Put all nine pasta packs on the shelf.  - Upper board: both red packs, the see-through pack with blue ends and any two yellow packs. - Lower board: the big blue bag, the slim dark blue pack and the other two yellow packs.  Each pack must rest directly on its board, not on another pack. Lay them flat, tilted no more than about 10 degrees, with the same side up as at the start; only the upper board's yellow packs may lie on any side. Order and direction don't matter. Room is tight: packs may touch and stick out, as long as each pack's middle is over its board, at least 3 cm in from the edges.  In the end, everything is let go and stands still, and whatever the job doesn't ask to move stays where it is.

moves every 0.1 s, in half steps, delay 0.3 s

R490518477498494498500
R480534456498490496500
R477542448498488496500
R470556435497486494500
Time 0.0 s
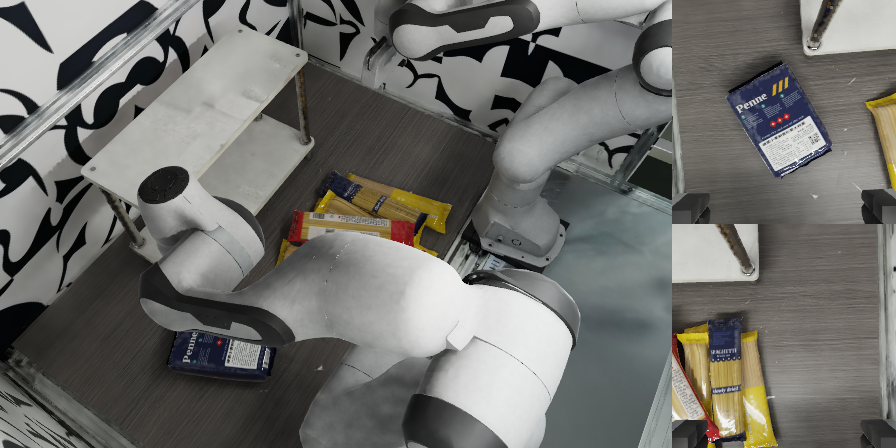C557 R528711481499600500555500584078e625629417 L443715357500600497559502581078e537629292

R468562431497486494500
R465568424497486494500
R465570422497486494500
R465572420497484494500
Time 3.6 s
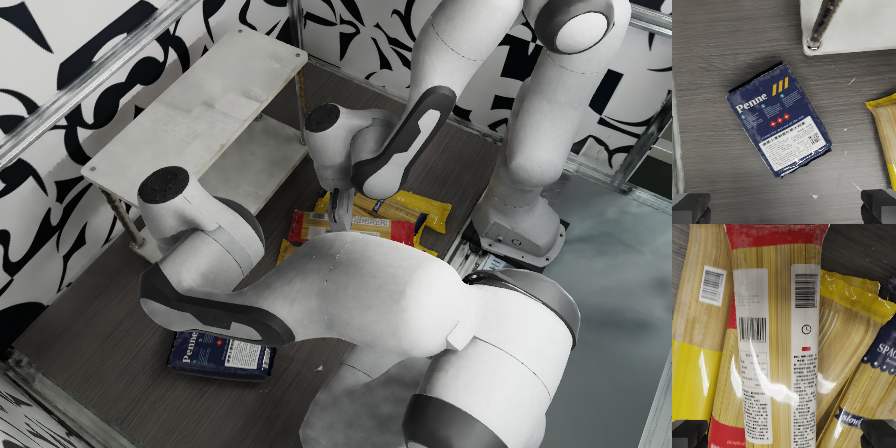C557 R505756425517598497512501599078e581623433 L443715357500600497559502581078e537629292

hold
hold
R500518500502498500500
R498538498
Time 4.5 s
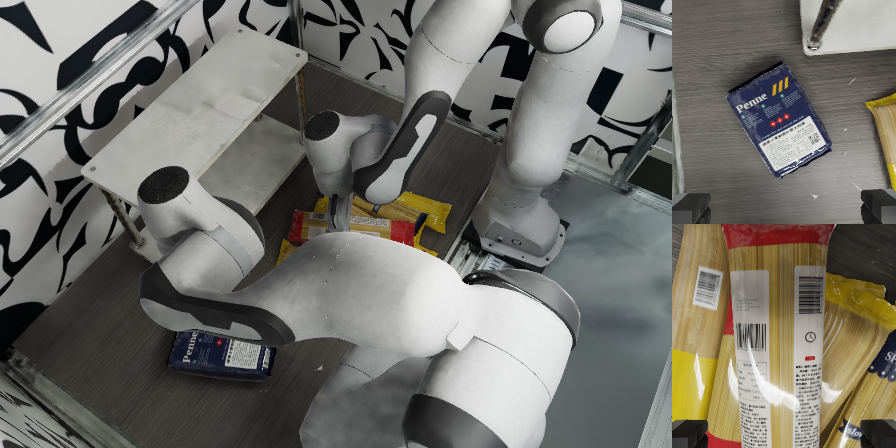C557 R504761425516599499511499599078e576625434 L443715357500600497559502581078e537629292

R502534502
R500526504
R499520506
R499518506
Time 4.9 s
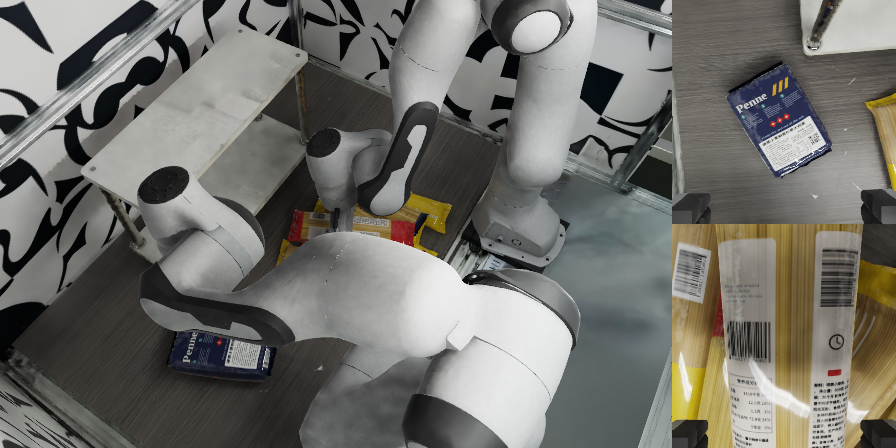C557 R506770423517599499511500599078e567628437 L443715357500600497559502581078e537629292

R499516506
R502516504
R500514504
R500514504
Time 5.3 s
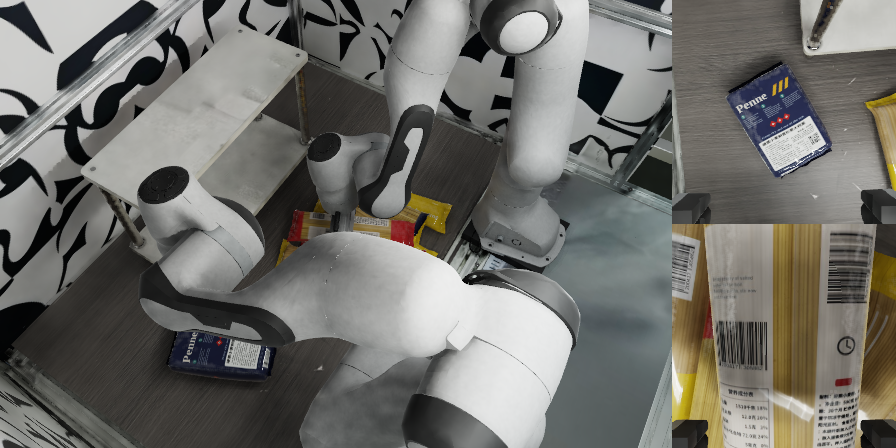C557 R506773423517598498511500599078e563629438 L443715357500600497559502581078e537629292

R502514504
R504518502
R506520503
R506522503
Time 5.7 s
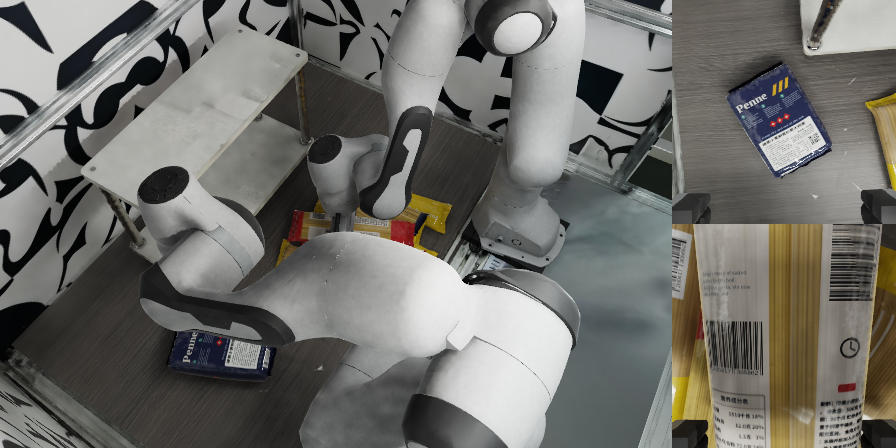C557 R506775423517599498511500599078e562630438 L443715357500600497559502581078e537629292

R506524503
R504518502
R504512504
R502506504
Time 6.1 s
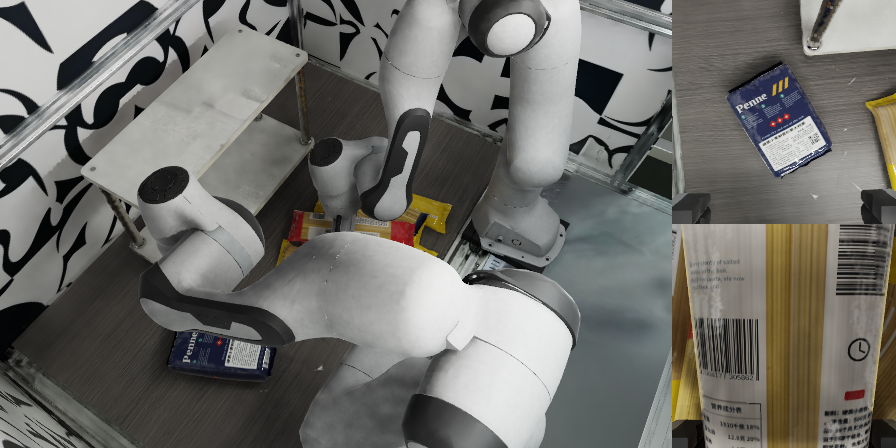C557 R506777423517599498511500599078e560631439 L443715357500600497559502581078e537629292

R502504504
R502502504
R502502504
R502502504
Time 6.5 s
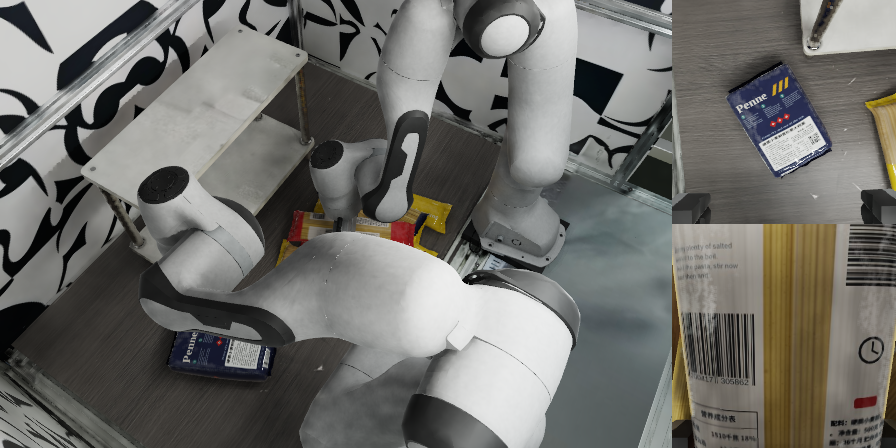C557 R507779423517598498511500599078e558632439 L443715357500600497559502581078e537629292

R502502504
R502502504
R502502504
hold
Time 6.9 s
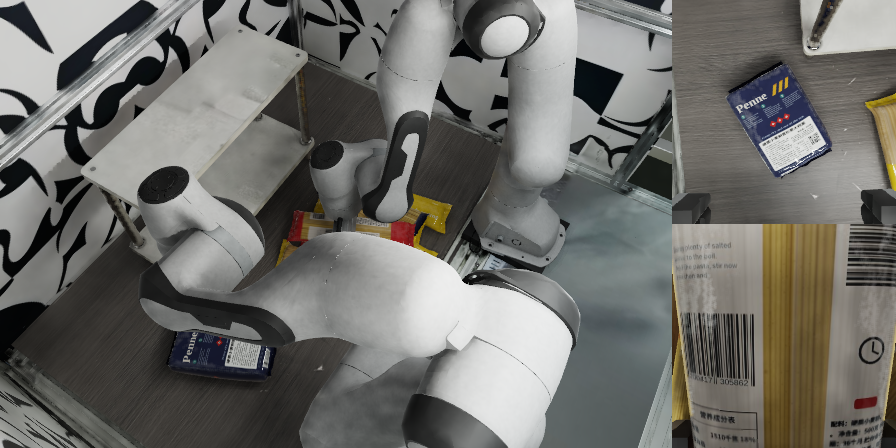C557 R507779423517598498511500599078e558632439 L443715357500600497559502581078e537629292

hold
R502500502500498500494
R502500502498498500494
R502500502498498500489
R502500502498498500489
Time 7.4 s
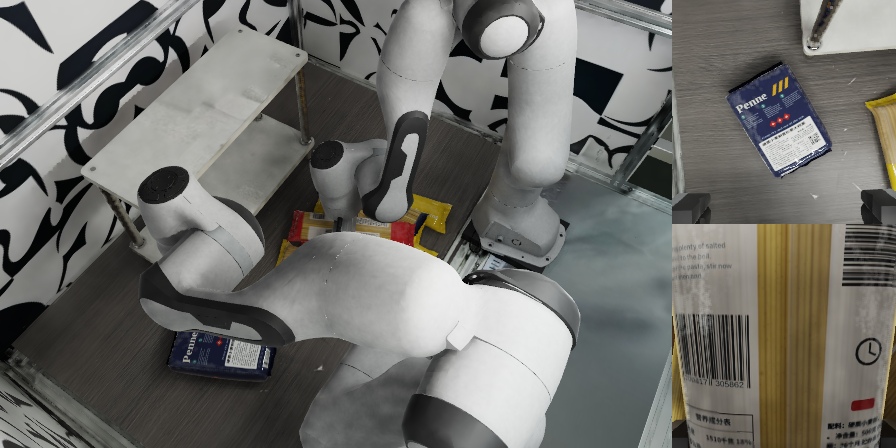C557 R507779423517599498511500599076e558632439 L443715357500600497559502581078e537629292

R502500502498498500489
R502500502498498500489
R502500502498498500494
R502500502498498500494
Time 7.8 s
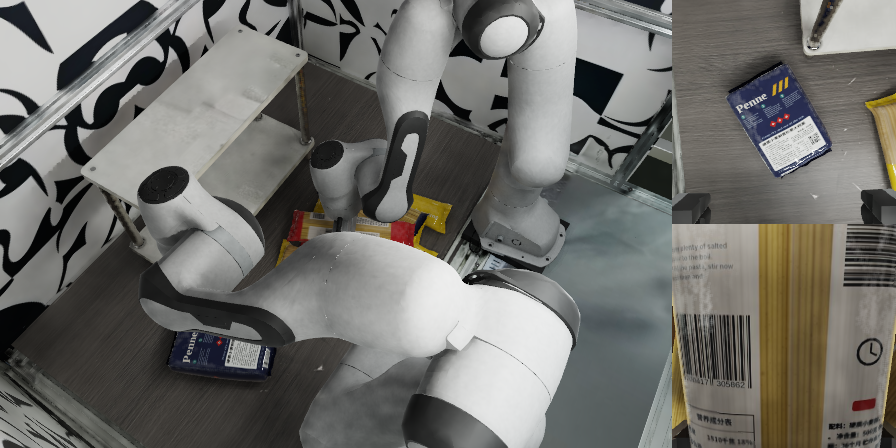C557 R507779423517599498511500599070e558632439 L443715357500600497559502581078e537629292

R502470500500500500494
R502440500500500500504
R502430500
R502402502502502500500
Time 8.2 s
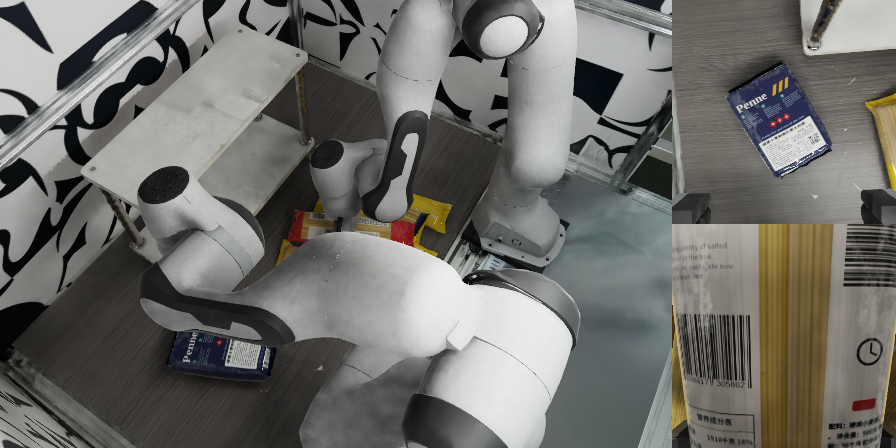C557 R507779424517599498511500599070e558632439 L443715357500600497559502581078e537629292

R502382504
R504372504504504502500
R507366509506506503500
R511364511506508503500
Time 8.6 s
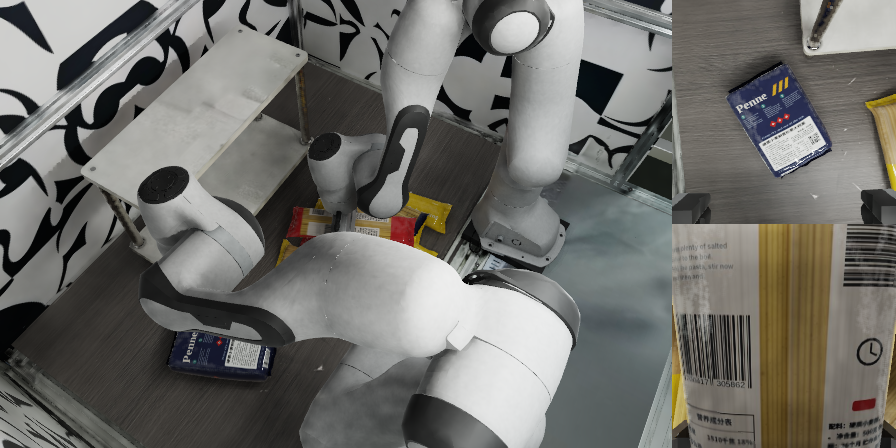C557 R507774424519598496512502599070e563629438 L443715357500600497559502581078e537629292

R515364513506508501500
R513388509504506502500
R513388509504508502500
R513386509504508502500
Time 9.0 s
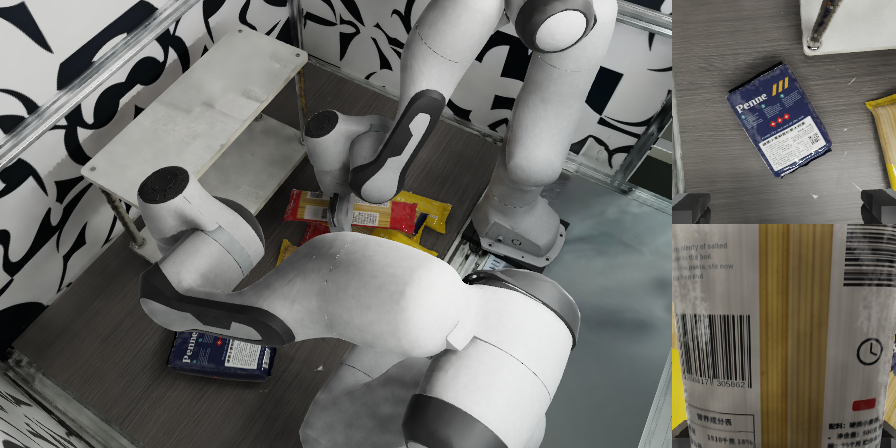C557 R506760426519598496515501599070e577625434 L443715357500600497559502581078e537629292

R513378511502510500500
R509392509502508502500
R505384507500510502500 L513510515
R505380507500510502500 L527518531498500498500
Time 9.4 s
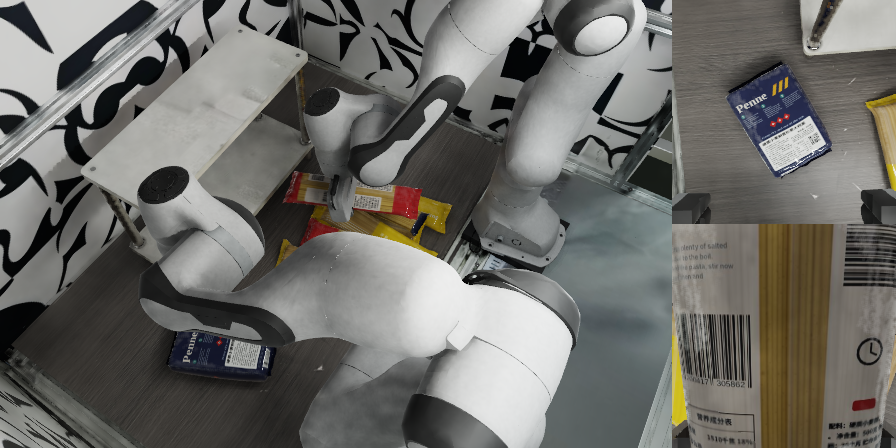C557 R508748429520598496519500598070e589622431 L443715357500600497559502581078e537629292

R505372507500510502500 L540528546
R502388502500508502500 L540528546
R504384500500510504500 L547536553498496496500
R506382501500510502500 L551542559500494496500
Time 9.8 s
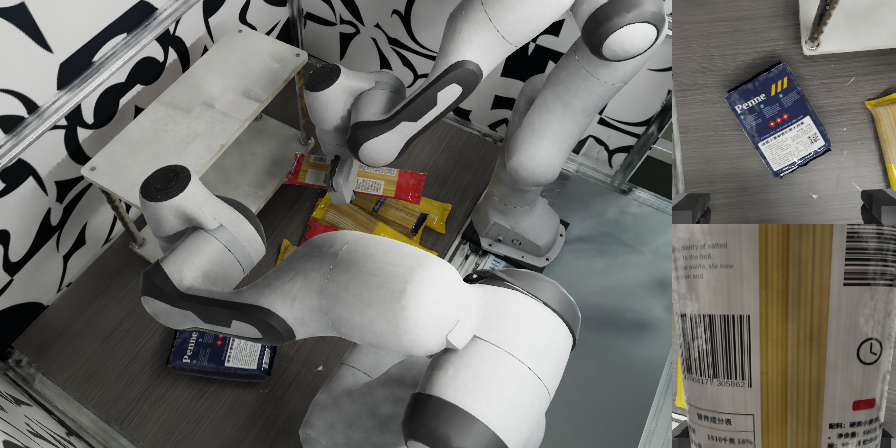C557 R508736432520598496523499597070e599622428 L443716358500600497559502581078e536628293

R506374503498512502500 L558548566500494496500
R504388500500510502500 L549542555
R504384498500512502500 L551544557
R506382499500512502500 L553544559500496496500
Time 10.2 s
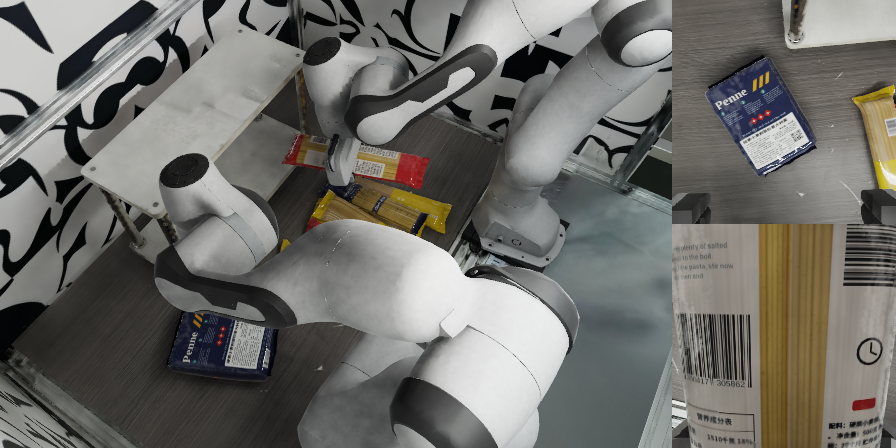C557 R509724434520598495526499596070e606623426 L449719365502600495559502581078e535628294

R508372499500514500500 L558548564500494496500
R506388499500514502500 L551542553498496496500
R499388506500514502500 L551542555498496496500
R493388513500516502500 L553544559498494496500
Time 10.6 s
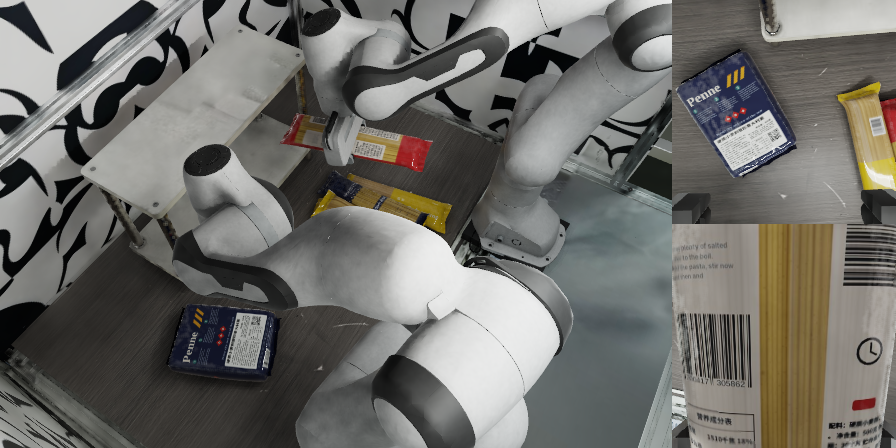C557 R509713436520598494530500596070e611624425 L456724373504600495559502581078e532626296

R488382521500516500500 L558544568500494496500
R491398515502514500500 L549538559500494496500
R477412528502514500500 L550536563500496496500
R462426539504514498500 L550536567498496496500
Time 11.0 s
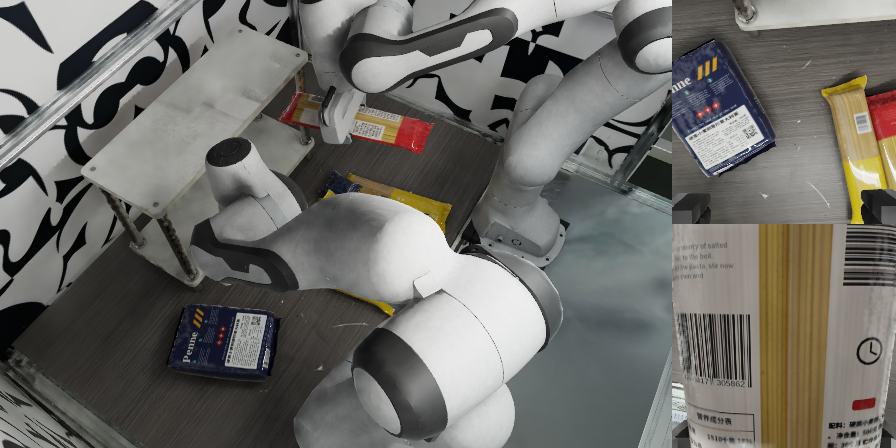C557 R508701439519598492534501594070e613624424 L463729380505600494558502581078e528625300

R449434551504514498500 L555540576499494494500
R456444542504512496500 L548534565499496494500
R447454545502510496500 L550536567499496494500
R443462549502508496500 L550536569501494494500
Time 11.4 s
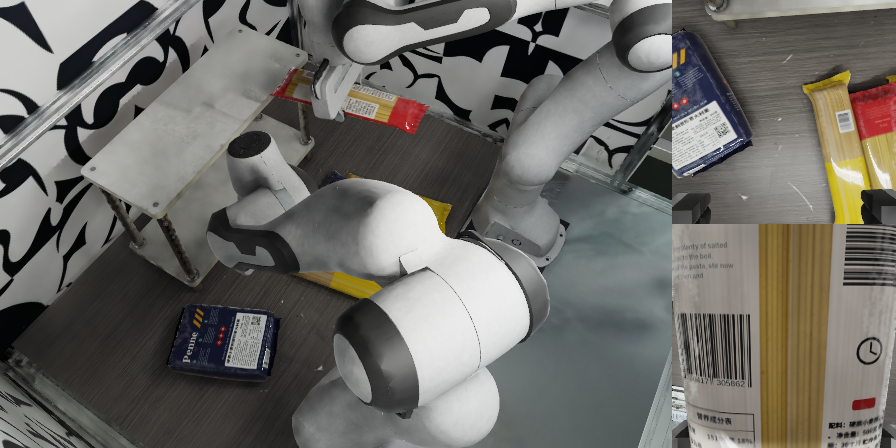C557 R504692445517598491538502592070e611624425 L470734387506600493558502582078e524623304

R435466554504508496500 L555540576501494494500
R443466545504508496500 L548534565501494494500
R439468546504506498500 L552536567499496494500
R435468550504506500500 L553536571501494494500
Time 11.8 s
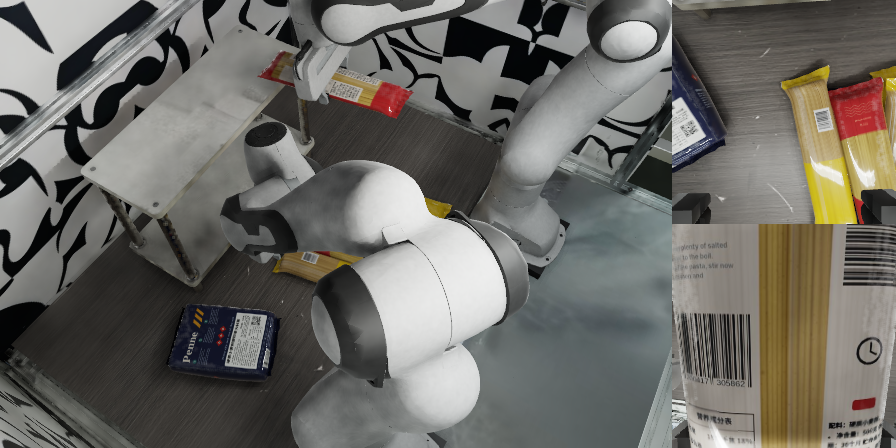C557 R497690454517598490542502591070e603622429 L476738395507599492557502582078e519622311

R428466557504506500500 L559538578501494494500
R439466546504506500500 L550532565500496496500
R435468548504506502500 L552534567498496496500
R433468552504504502500 L549534571
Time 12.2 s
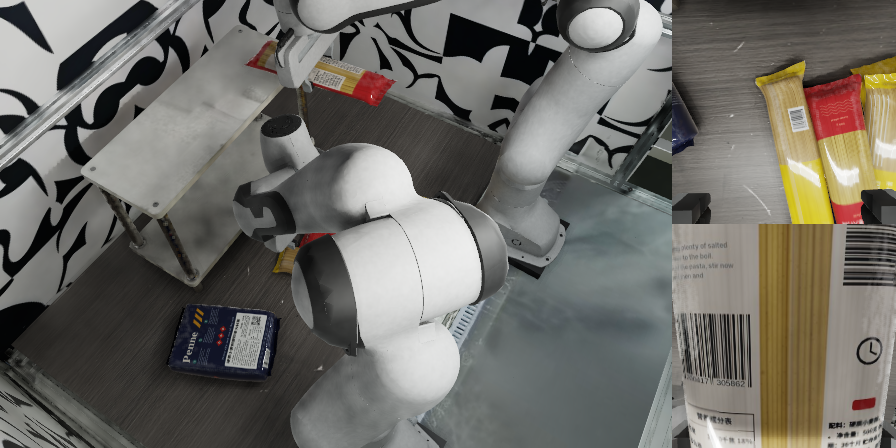C557 R490691462517598490544501590070e594622433 L483742404509599492556501583078e515622318

R426466557506504503500 L553536577498496498500
R435466546504504502500 L546532567
R433466548504504502500 L548534569
R431468552 L549536571500496496500
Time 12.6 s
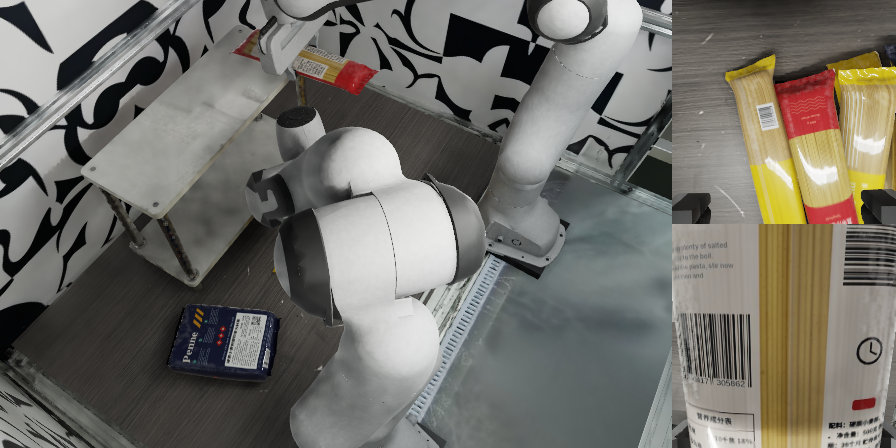C557 R482691471517598490547501588070e585623439 L490745412511599492556501583078e510623325

R426466557506504501500 L555538578
R437464546 L546534565
R435464548504504500500 L548536567
R433464548 L549536571498496496500
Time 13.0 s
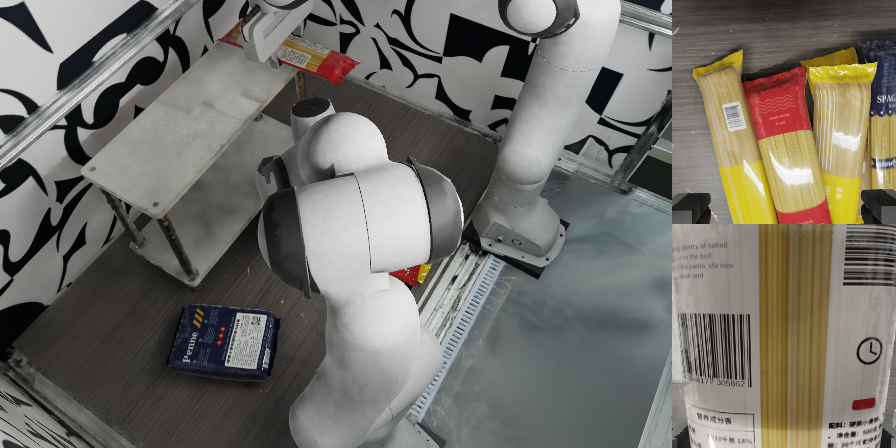C557 R472692481515598490549501587070e576625445 L497749422512599492555500583078e505625334

R428462555502504500500 L555538578
R440460542 L548534567
R437462546502504498500 L550536569
R435462548 L551538571
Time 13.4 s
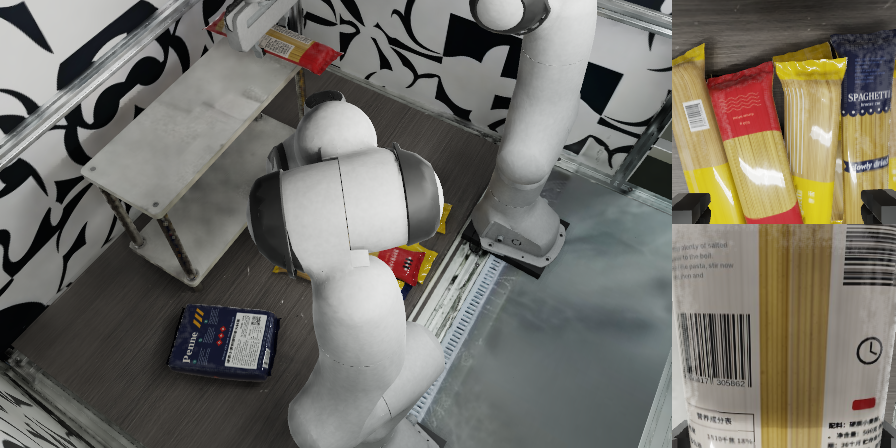C557 R464693489514599490551501586070e568629450 L502752429513599492555500584078e501628341

R431460552504502498500 L551538575498496498500
R438460542 L546534567
R454460524 L538534562
R471458505 L531532553
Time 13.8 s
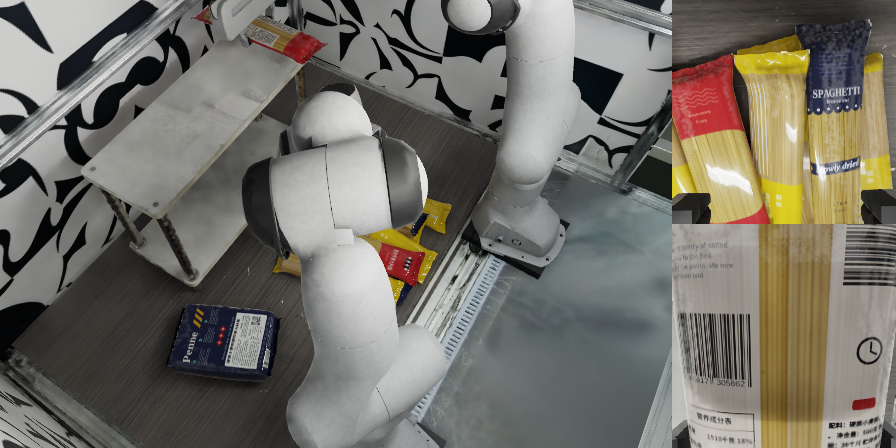C557 R457693498513599490553502585070e559634456 L509755437514599492555499584078e498632349

R485456492 L525528549498496500500
R491452485 L522526542
R494454483 L519522536
R496456483 L515520530
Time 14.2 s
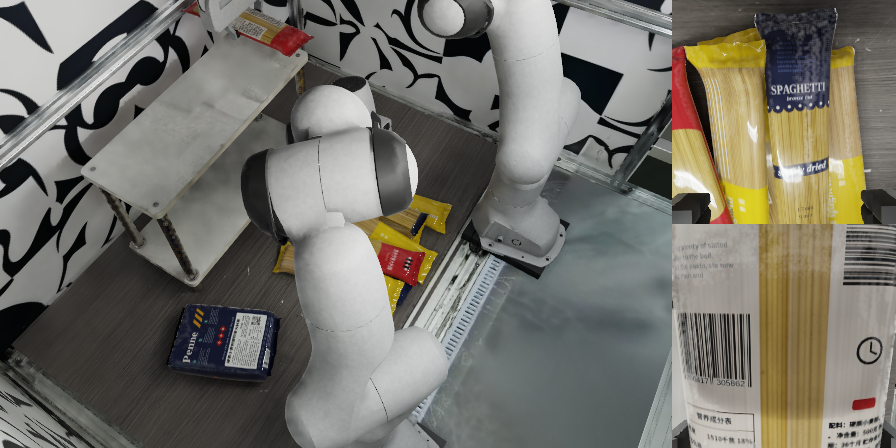C557 R451694504513599489553502585070e552640460 L515759445515598492554498584078e496637356

R496464483 L514518525
R493472487 L514516521
R497484492 L512516521
R500496498 L512514519496498502500
